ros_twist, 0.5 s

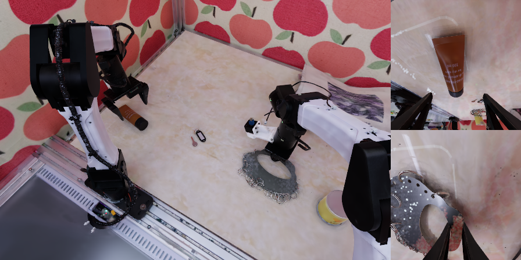R 333 -32 21, 3 -1 -100, 100 -9 3, 20. L 229 427 63, -5 -24 -97, 96 -27 2, 89. Camera -96 -13 696, 47 29 -83, 52 -86 -1

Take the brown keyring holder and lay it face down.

right_twist: {linear: {x: 0.000, y: 0.000, z: 0.000}, angular: {x: 0.01, y: 0.01, z: 0.01}}
right_gripper: {position: 0.000}
left_twist: {linear: {x: 0.000, y: 0.001, z: 0.000}, angular: {x: 0.00, y: 0.02, z: 0.00}}
left_gripper: {position: 0.090}
